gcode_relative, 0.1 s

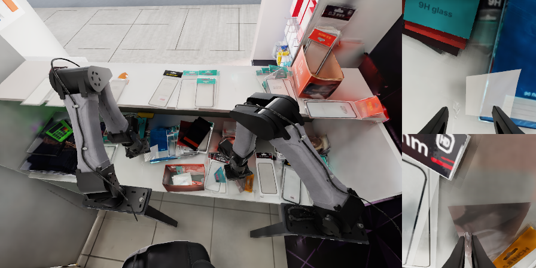R 190 -91 -327, -1 -1 -100, 27 -96 0, 9. L 259 378 -285, 20 10 -97, 44 -90 0, 55. Camera -83 -8 474, 52 11 -84, 12 -99 -6

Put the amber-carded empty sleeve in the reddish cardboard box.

T1 G91 G1 X2.2 Y3.1 Z17.7 A0.0 B0.0 C0.0 S0.0
T2 G91 G1 X0.0 Y0.0 Z0.0 A0.0 B0.0 C0.0 S56.0
